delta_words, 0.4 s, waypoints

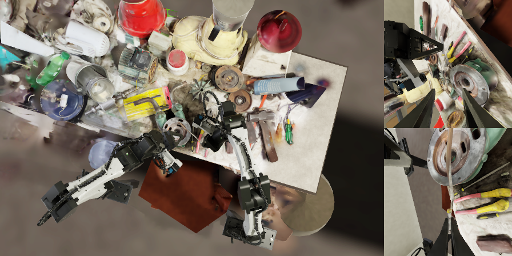R 49 1347 123, -56 80 -24, 49 55 68, 5. L -61 1299 138, 67 68 31, -60 74 -31, 49. Camera 1449, 0 99 14, 100 0 0

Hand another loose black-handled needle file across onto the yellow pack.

R left 25 up 20 near 14 tipnear 3 ccw 2 tipleft 8 close 5 L down 1 near 1 tipaway 0 open 1
